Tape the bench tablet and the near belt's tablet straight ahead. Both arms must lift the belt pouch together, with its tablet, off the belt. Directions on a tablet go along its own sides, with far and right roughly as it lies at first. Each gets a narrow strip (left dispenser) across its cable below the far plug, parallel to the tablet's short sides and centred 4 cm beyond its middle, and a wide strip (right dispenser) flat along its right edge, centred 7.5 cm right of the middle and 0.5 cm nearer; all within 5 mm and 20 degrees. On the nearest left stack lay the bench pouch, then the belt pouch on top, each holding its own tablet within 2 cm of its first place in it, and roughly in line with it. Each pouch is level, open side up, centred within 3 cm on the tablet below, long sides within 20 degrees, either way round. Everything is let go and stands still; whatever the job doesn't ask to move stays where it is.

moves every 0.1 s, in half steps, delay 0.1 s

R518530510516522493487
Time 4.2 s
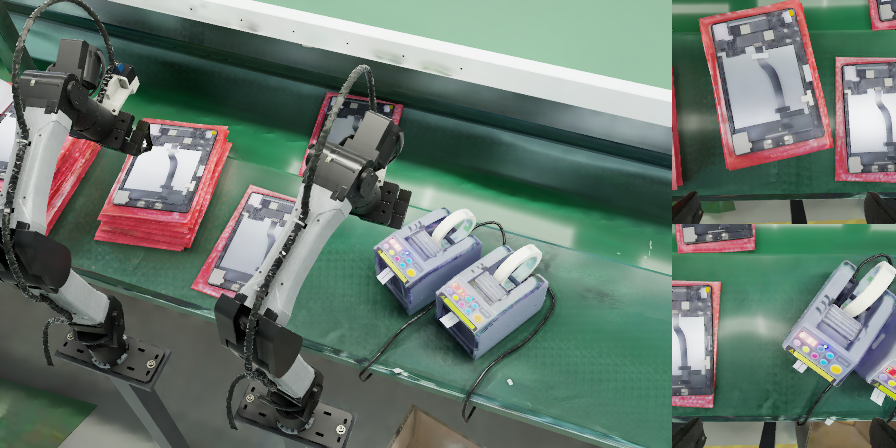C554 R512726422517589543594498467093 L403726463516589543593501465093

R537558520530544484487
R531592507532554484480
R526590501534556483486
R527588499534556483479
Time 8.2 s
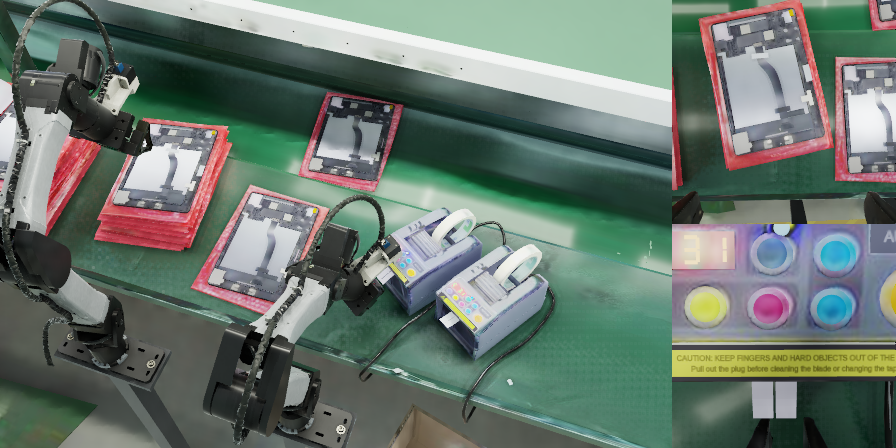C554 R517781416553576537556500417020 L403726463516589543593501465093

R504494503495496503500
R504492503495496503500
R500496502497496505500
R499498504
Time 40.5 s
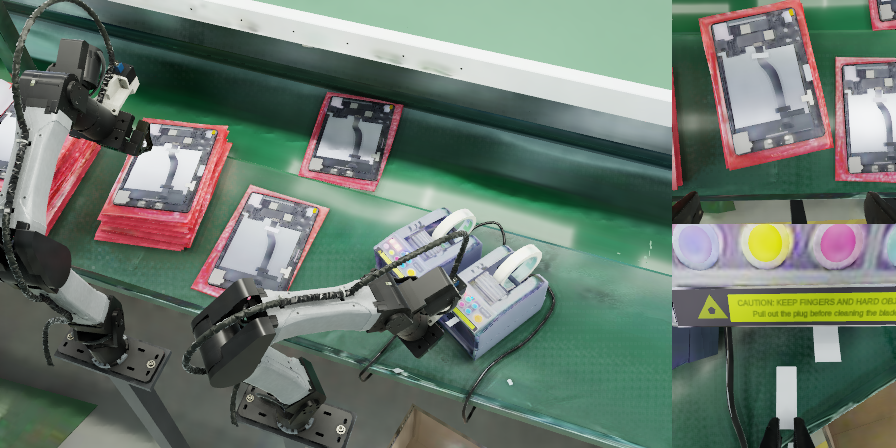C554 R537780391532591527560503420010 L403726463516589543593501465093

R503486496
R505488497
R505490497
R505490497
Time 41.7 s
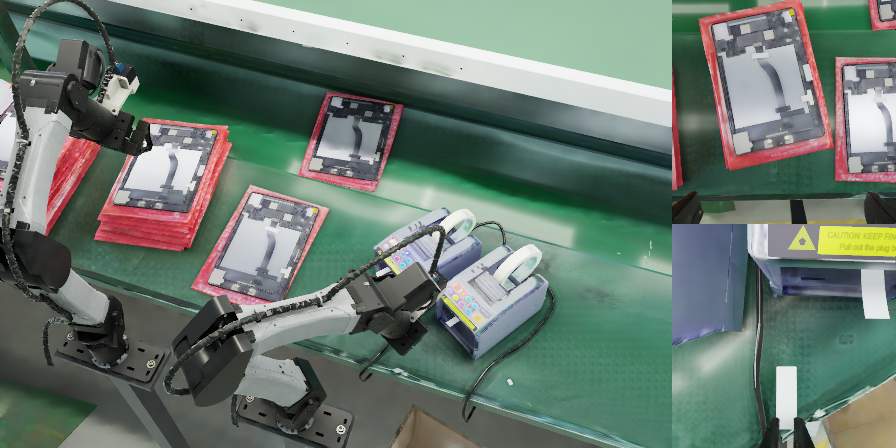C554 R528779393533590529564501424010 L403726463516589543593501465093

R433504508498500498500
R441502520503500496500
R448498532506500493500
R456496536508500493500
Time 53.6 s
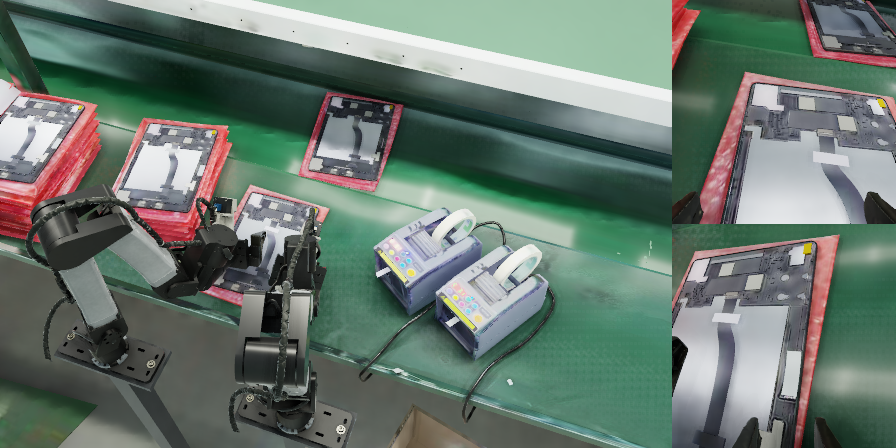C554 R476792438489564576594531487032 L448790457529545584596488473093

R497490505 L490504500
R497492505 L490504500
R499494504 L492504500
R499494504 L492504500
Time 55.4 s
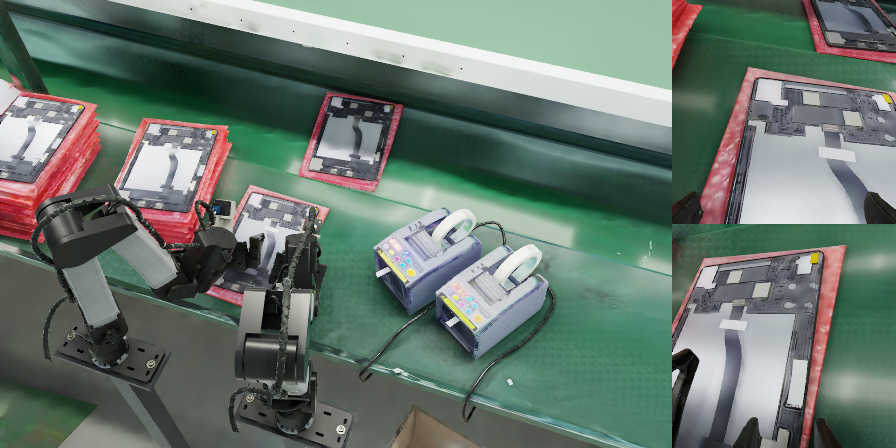C554 R475792440488562577594532489032 L447792457528545585596488474093

R503514513 L486510507
R503510515 L492506507
R503510515 L494506507
R504510511 L493510505
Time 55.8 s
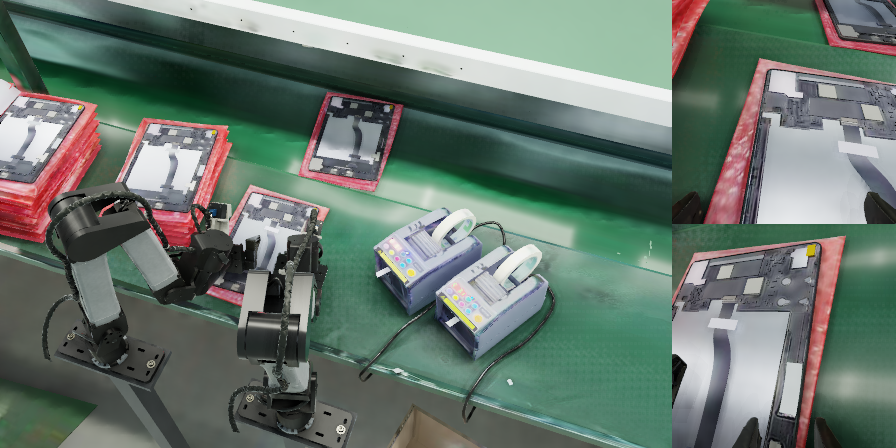C554 R476795441488563577594532489032 L445795457527545585596488475093

R504508509 L495508503
R503506507 L497506504
R501510504 L498508502
R502514502 L498510502
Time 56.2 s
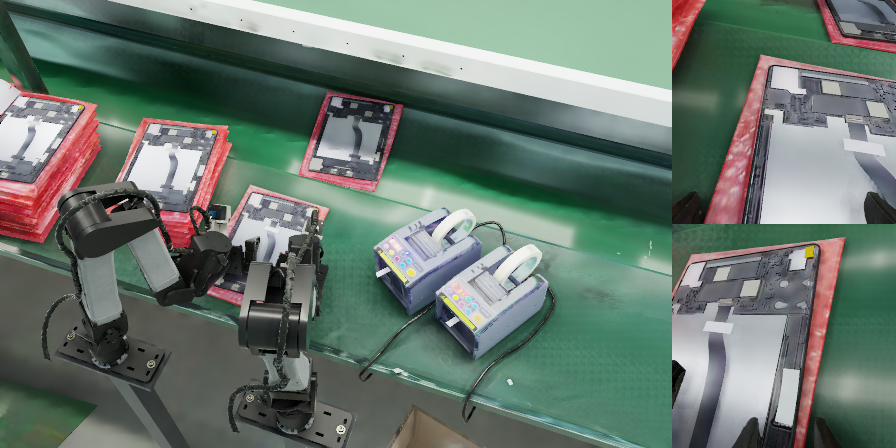C554 R476795442488562578594532489032 L444797458528545585596488475093

R500514500 L498506502
R500512498 L498504502
R500510498 L498502502
R501510496
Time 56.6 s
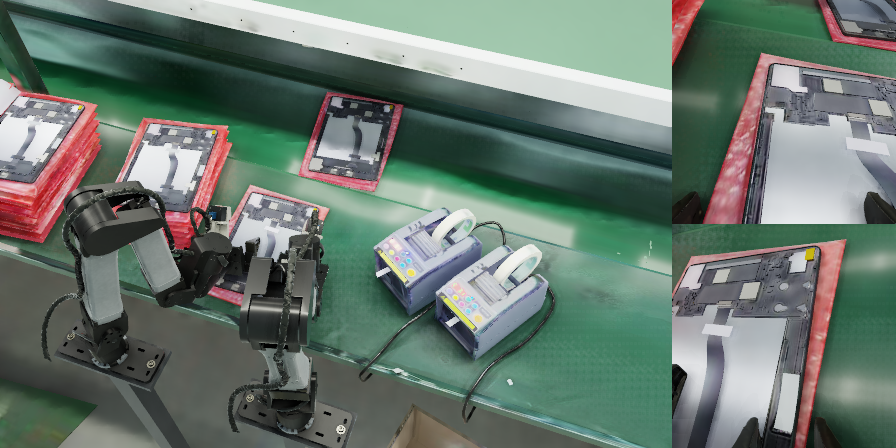C554 R476796443488561578594532490032 L444797458528544585596488475093

R501512494
R499514494
R499512494
R499514494 L498504500
R499514494 L496504499
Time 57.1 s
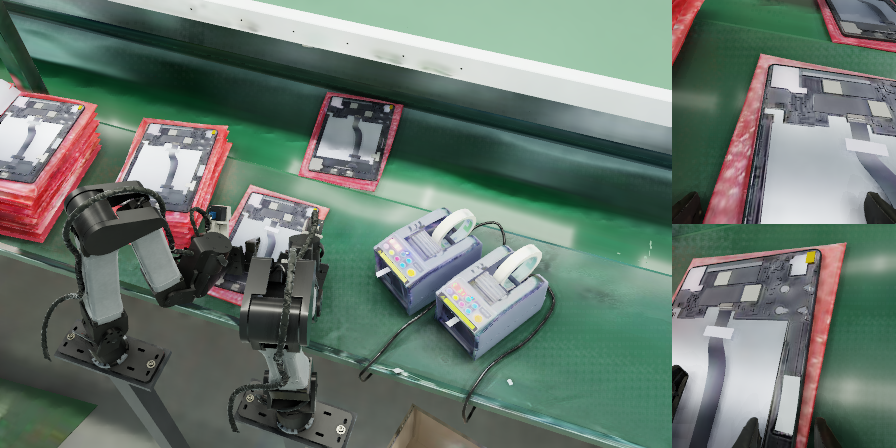C554 R476795443488561579594532490032 L444797458528544585596488475093

R499514494 L496502499
R499514494 L496502499
R499514494 L496504499
R499514494 L496502499
R499516494 L496504499
R499518494 L496504499
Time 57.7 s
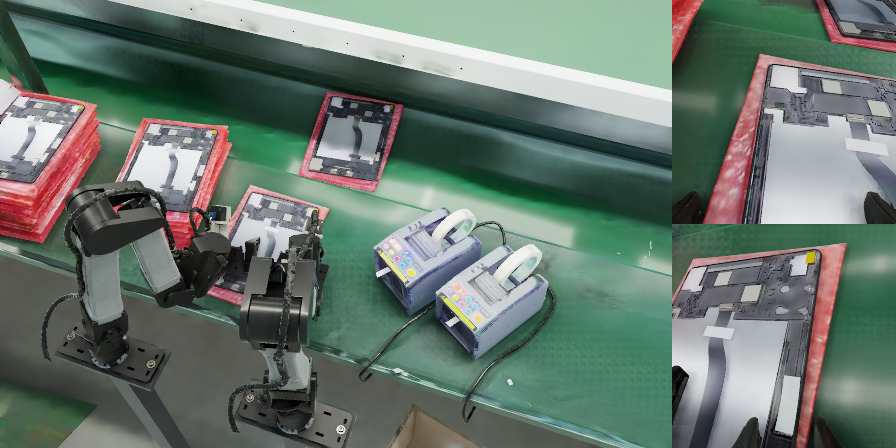C554 R476796443488561579594532490032 L444797458528544585596488474093

R499516494 L496504499
R499512496 L496504499
R499510496 L496504499
R499510494 L496504499
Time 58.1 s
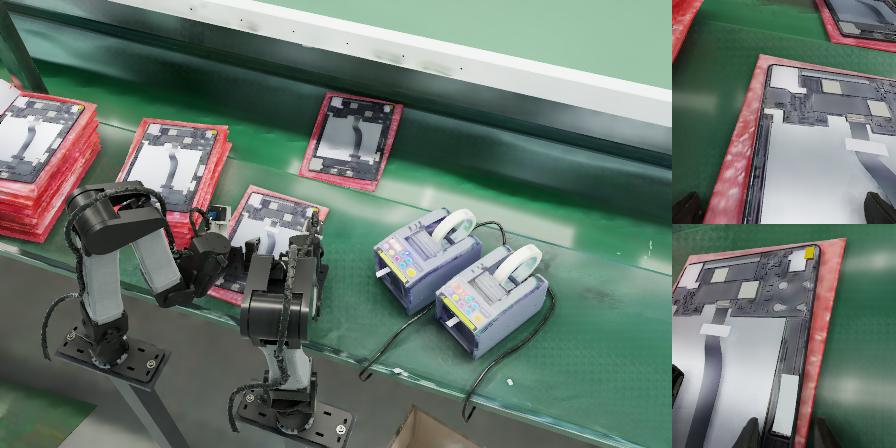C554 R476796443488561578594532490032 L444797458529544585596488474093

R499510494 L496504499
R499510494 L496504499
R499510494 L496504499
R499510494 L496504499
R499510494 L498504500
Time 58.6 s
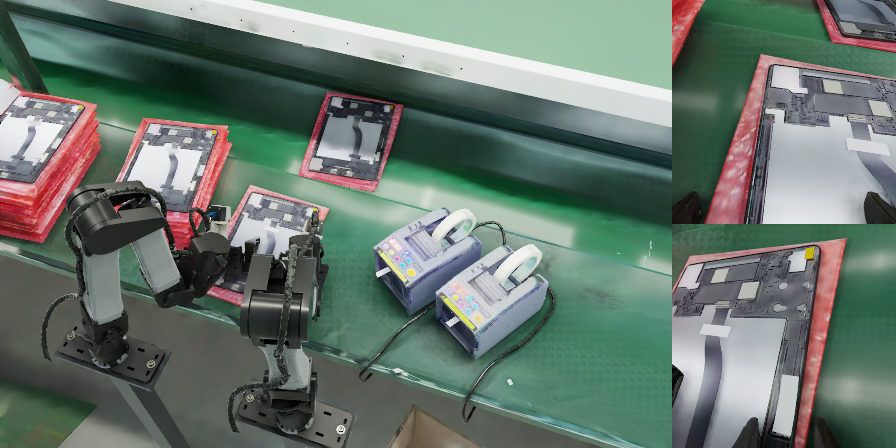C554 R476796443488561578594532490032 L444797458528544585596488474093

R499510494 L498504500
R499508496 L498504498
R500504498 L498504498
L498504498
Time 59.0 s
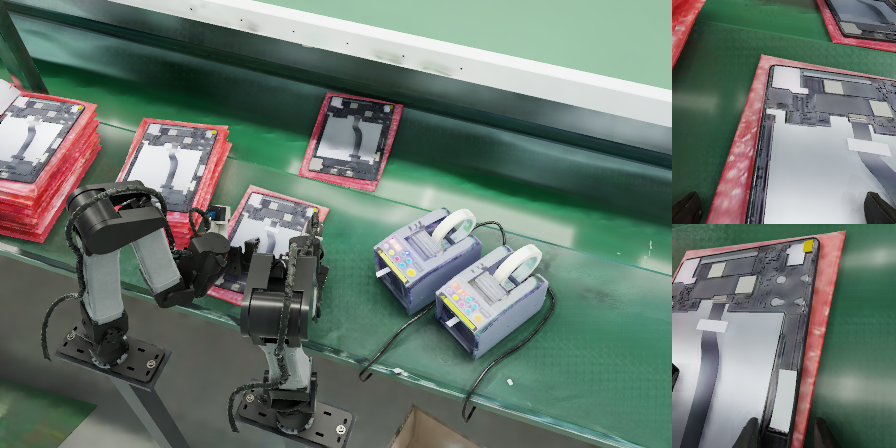C554 R476797443488562578594532489032 L444797458528544585596488474093

L498504498
L498504498
R494502501 L505502497
R489502502 L509502494
R489502502 L509502494
R489500504 L511500494
R487500505 L518500493
R491500506 L517498495
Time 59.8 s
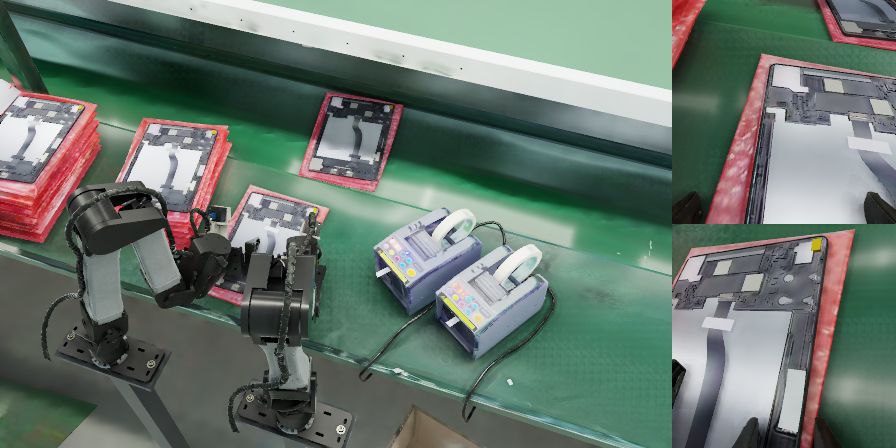C554 R475797443487562578594532490032 L444798458527544586596489475093

R493500505 L515498497
R493500505 L515498497
R493500505 L515498497
R493498505 L515498497
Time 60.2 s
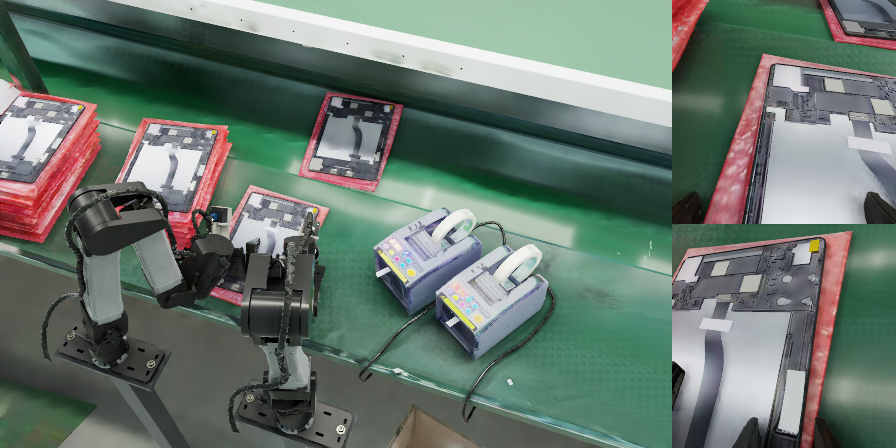C554 R475797443489562578595530489032 L444798458526544586597490476093

R493500505 L515498497
R493500505 L515498497
R493500505 L515498497
R493498505 L513498497
R493498505 L513498497
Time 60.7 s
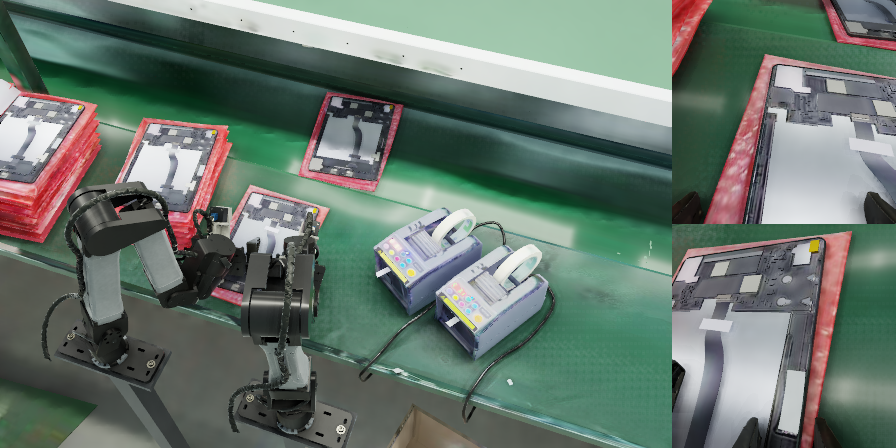C554 R475797443489562578595530489032 L444798458524544587597491477093

R493498505 L513498497
R493500505 L513498497
R493500505 L513498497
R493498505 L513498497
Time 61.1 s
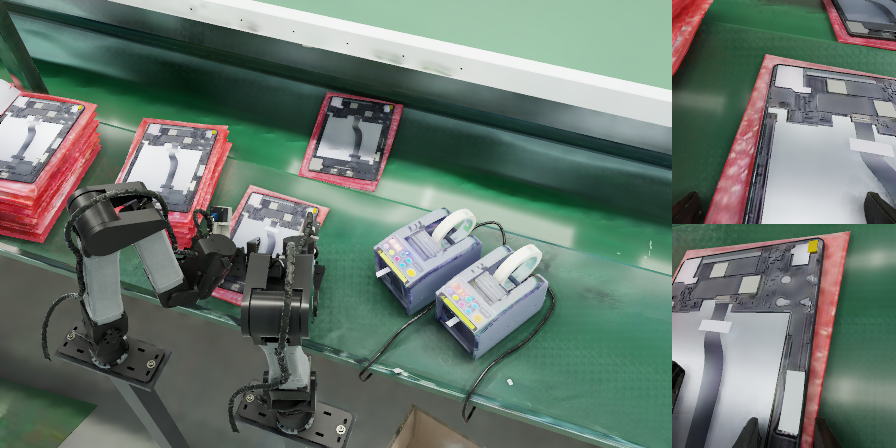C554 R475797443490562578594531488032 L444798458524544587597491478093

R493500505 L513498497
R493500505 L513498497
R493500503 L513498497
R493500503 L513498497
R493500503 L512498492496514497500
R493500503 L513498488496524497500
R491500502 L513500484495532497500
R493500503 L514500481495538497500
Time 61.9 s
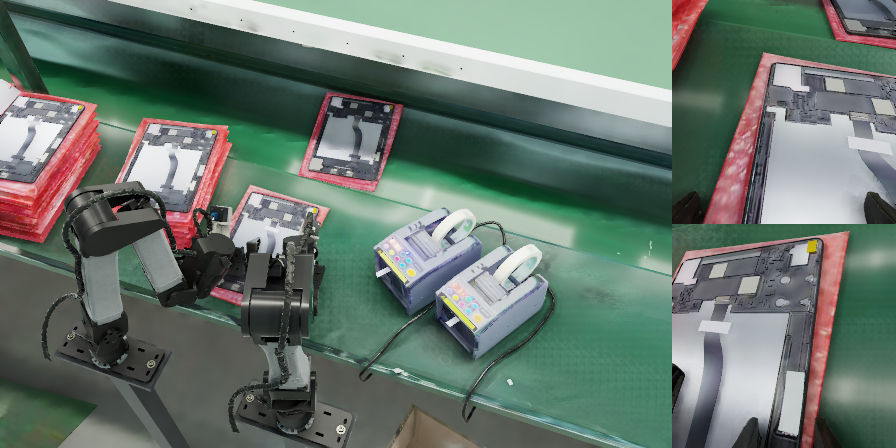C554 R475797443490562578594531488032 L444798457527545585596490475093

R493500503 L514500481496532497500
R493498503 L515500485498524498500
R492500500 L513500488498516498500
R492500500 L510500490498514498500
